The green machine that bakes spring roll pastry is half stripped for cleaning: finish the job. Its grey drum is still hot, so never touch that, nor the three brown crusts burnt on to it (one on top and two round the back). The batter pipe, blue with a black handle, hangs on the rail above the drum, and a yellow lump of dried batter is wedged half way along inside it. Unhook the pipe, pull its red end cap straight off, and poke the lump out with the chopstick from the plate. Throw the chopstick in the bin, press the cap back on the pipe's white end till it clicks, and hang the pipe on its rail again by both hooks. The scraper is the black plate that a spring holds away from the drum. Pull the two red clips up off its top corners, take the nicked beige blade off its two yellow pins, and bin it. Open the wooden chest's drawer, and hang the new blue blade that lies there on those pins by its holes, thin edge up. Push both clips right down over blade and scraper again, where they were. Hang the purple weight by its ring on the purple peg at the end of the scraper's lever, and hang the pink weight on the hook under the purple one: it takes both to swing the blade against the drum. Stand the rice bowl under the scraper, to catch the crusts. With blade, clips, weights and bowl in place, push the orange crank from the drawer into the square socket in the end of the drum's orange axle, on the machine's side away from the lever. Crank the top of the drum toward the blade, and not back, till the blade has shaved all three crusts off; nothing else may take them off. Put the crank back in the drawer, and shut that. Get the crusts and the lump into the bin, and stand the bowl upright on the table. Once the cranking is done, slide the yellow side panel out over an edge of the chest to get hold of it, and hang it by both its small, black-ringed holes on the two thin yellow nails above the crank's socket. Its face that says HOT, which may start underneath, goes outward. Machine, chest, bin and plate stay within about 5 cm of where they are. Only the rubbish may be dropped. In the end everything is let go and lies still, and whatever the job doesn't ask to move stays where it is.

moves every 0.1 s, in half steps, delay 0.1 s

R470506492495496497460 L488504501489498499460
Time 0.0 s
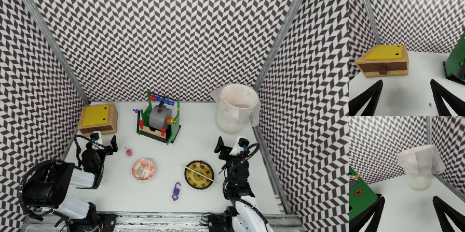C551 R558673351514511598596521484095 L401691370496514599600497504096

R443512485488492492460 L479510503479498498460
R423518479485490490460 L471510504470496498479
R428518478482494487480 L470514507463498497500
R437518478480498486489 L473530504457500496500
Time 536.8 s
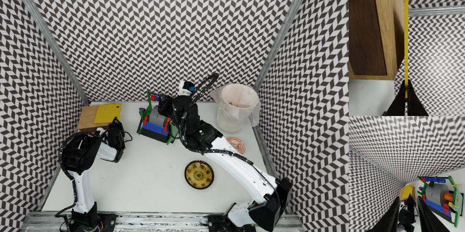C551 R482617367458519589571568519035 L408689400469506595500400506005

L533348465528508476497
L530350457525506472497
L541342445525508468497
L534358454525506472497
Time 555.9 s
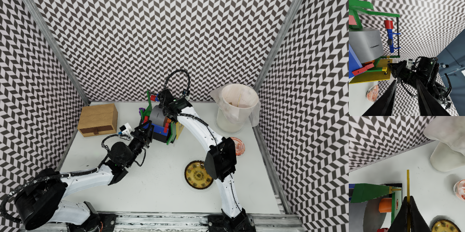C551 R506671390530575560591497458004 L468652362549484586488401488040

R491482504505498503496
R492482503505498503496
R495484502
R496484503
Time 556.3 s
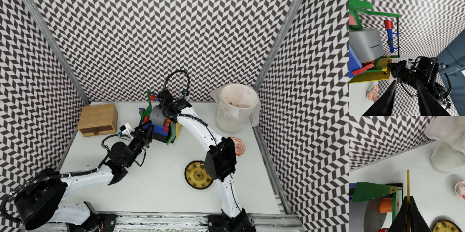C551 R505671390529574560591498458004 L468652362549484586488401488040

R499486502
R501486503
R501486503
R502488501
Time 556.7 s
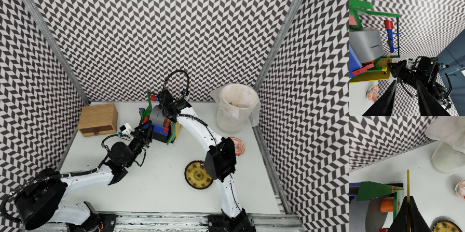C551 R505670390529574561591499459004 L468652362549484586488401488040

R502492501
R503496499
R503496499
R503496499
R503496499
R503496499
R503496499
R501496498
R501496498
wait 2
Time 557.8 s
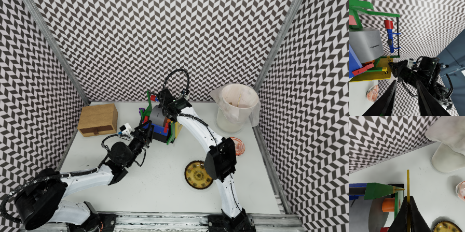C551 R504669391528573562591500459004 L468652362549484586488401488040

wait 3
R501498498
R500496496
R500496496
hold
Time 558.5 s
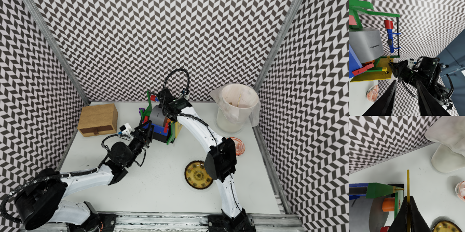C551 R505668390528573562591500459004 L468652362549484586488401488040

hold
hold
R495500497
R488500496500498500496
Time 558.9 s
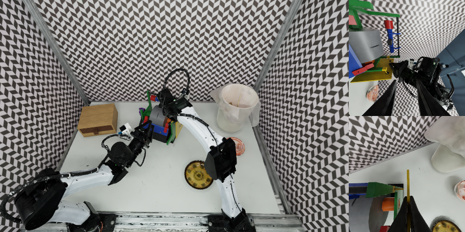C551 R505668390529573562591499459004 L468652362549484586488401488040

R485500495500496500496
R483504494
R483506494499496502496
R485506495
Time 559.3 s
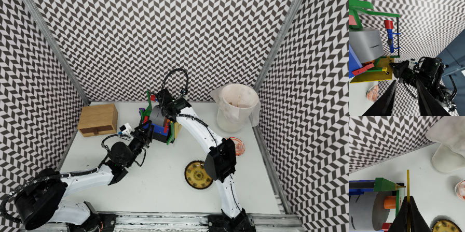C551 R503668389528573562592499460004 L468652362549484586488401488040

R490506497
R492506498
R492506498
R492506498
R492506498
R492506498
R492506498
R492506498
R494506499
R494506499
R494506499
R494506499
R494506499
R494504499
R494506499
R494504499
R496504500
R496504500
R496504500
R496504500
R496502500
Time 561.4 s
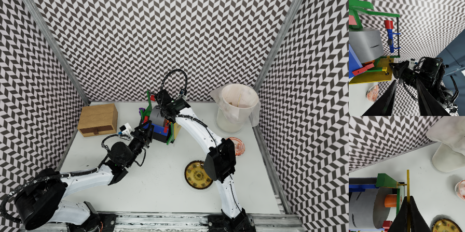C551 R502668389528573562592499460004 L468652362549484586488401488040

R497500501
R497502501
R496500503
hold
R496498503
hold
R497500505
R499500506
R500500509
R500502509
R500500509
R500502509
R500500509
R500500509
R500500509
R500500509
R500500509
R500500509
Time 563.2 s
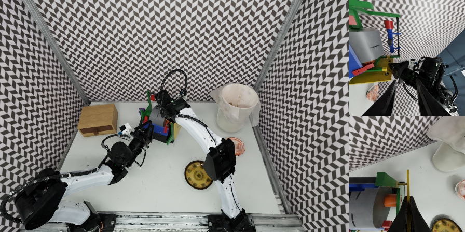C551 R502668389527574562592499461004 L468652362549484586488401488040

R500500509
R501500507
R499500506
R499500506
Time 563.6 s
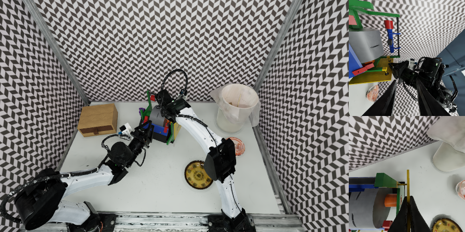C551 R502668389527574562592500461004 L468652362549484586488401488040

R503500508
R504500509
R504498509
R504500506
R504500504
R505500503
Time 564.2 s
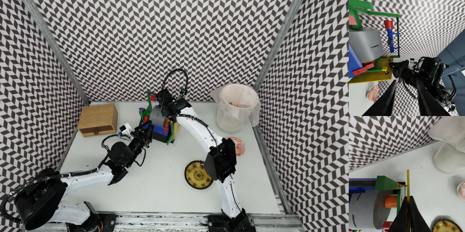C551 R502668389525574562592500462004 L468652362549484586488401488040

R505500503502504496496
R505500503502504496496
R505500503504504497496
R508498497502504496496
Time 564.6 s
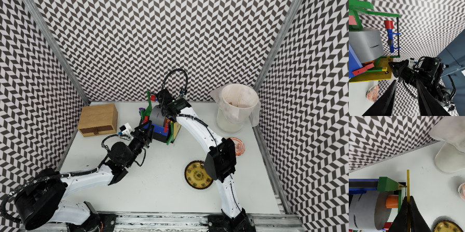C551 R502669390525574563593501462004 L468652362549484586488401488040

R511498496500506496496
R511498496500506496496
R511498496500504496496
R511498496500504496496
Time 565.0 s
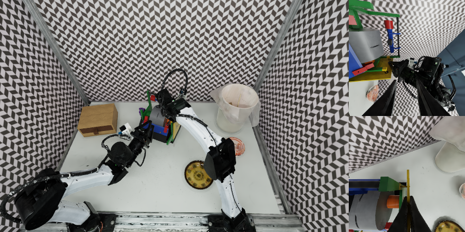C551 R501669390525574563592502461004 L468652362549484586488401488040

R511498496
R511498496
R508500497
R508498497
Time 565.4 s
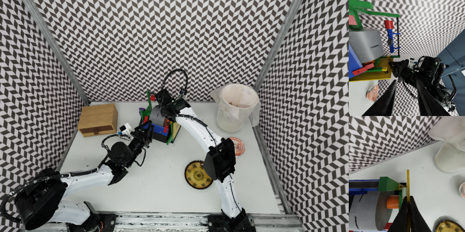C551 R502669390525574563592502460004 L468652362549484586488401488040

R503502499
R495502502
R495502502
R489504504
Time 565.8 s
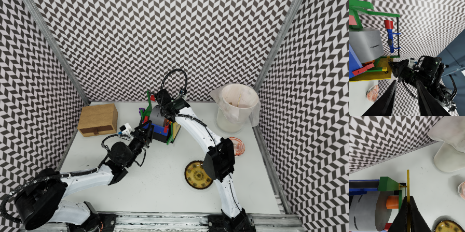C551 R502668390527573562592500460004 L468652362549484586488401488040

R484506505
R484506505
R479508507
R478508509
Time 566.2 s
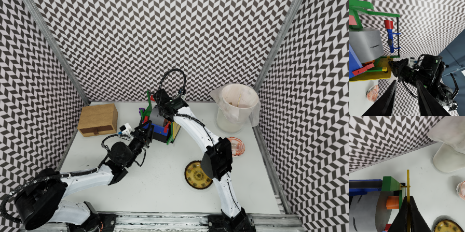C551 R501669390529573562591499460004 L468652362549484586488401488040

R478508509
R481508506
R487506503
R490504502
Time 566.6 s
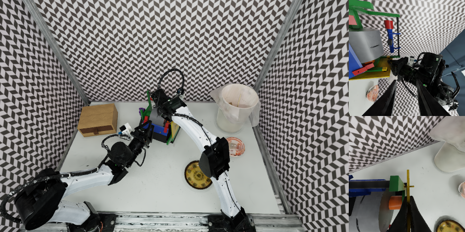C551 R499669391529573562591499459004 L468652362549484586488401488040

R490504502
R490504502
R490504502
R490504502
R490504502
R492504503
R495504502
R497502501
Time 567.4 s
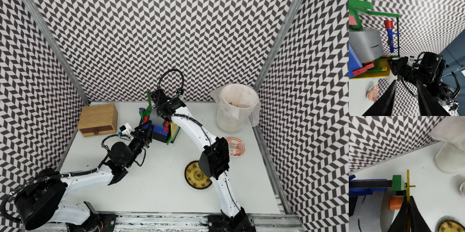C551 R498669392528573563591500459004 L468652362549484586488401488040

hold
hold
R498502499499498502516
R498502499497498501516
R498504499497498501513
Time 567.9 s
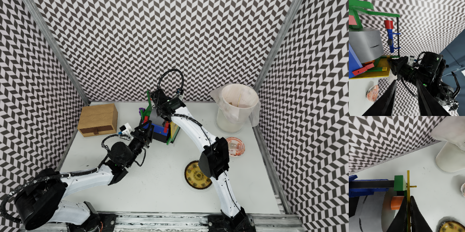C551 R497668393526571565591503459019 L468652362549484586488401488040

R505512489493498496500
R510522485487498494500
R510524485487500494500
R509522487489500495500
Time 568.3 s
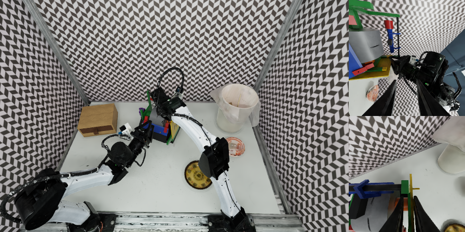C551 R497667393526571565591504460019 L468652362549484586488401488040

R507518490491500496500
R505516494493500496500
R504510496
R503508499
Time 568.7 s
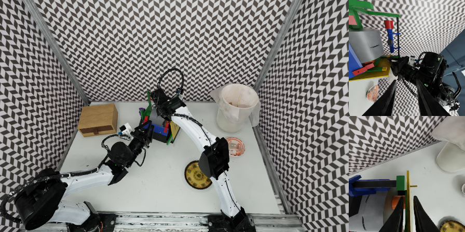C551 R498669392527573563592501460019 L468652362549484586488401488040

R500506500
R499504502
R499504502
R499504502
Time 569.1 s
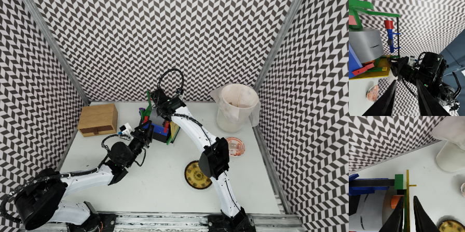C551 R498669391527573562592501460019 L468652362549484586488401488040

R499504502
hold
R496488491506500496500 L482494491
R490474479513500496500 L462488481
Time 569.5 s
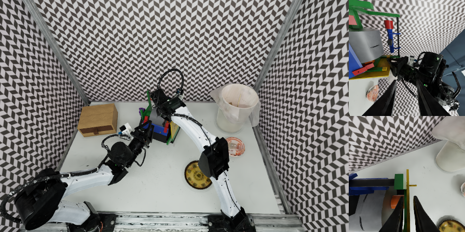C551 R498670391527574562592500460019 L468652362549484586488401488040

R488458471519500494500 L445482470
R484428465527500496500 L443478467
R485420463526502497500 L450484466
R492416471529504501500 L455494469496506503500
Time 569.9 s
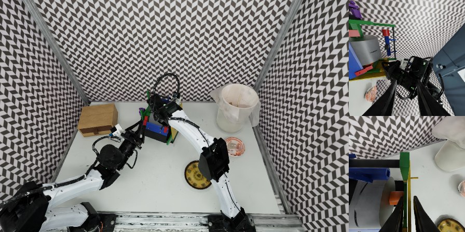C551 R495671387530571564592495462019 L458647358546481587486402486040

R509412464526506502540 L475506479495506506500
R521414454521506504540 L495516488493506505500
R521414454518506504522 L511522496493508505500
R518418455517506506500 L512524499493506505500
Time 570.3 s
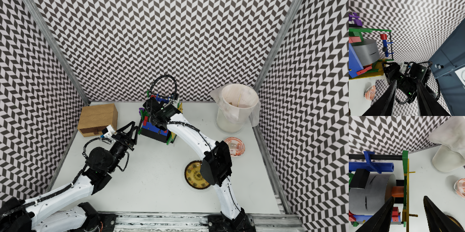C551 R494666382531567568592495462058 L453644355546480587486402485040

R519430458513506504500 L510518498496506504500
R520442461510506503500 L509516500496504503500
R520446465510504503500 L507512499
R518448469510504503500 L504508500
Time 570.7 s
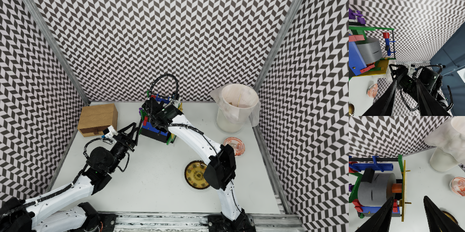C551 R495661378531566569592497461059 L454646354548483586487402488040

R518448469510504503500
R517446471512504504500
R517448471512504504500
R518448473512504504500
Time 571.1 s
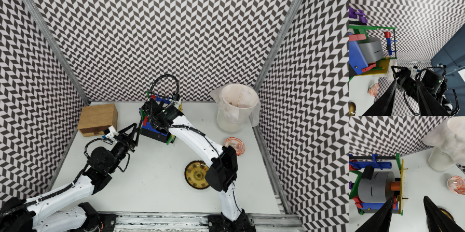C551 R496659375531566569592497461059 L454647354548484586487401488040

R517450479512504504500
R515454483512504504500
R513458487510504503500
R513458487509504504500
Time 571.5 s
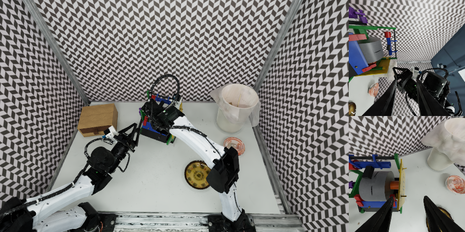C551 R496658373531566569592497461059 L454647354548484586488401488040

R513458488511504505500
R510458489511502505500
R509460491511502505500
R507470495507502504500
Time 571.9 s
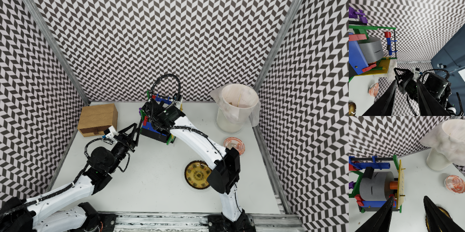C551 R497655372531565570592498460059 L454647354548484586488401488040

R503488499
hold
R496506503
R496504503
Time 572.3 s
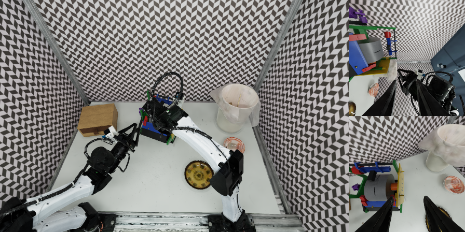C551 R498652371531563571591501460059 L454647354548484586487401488040

R496506503
R496508503
R496510503
R496510503
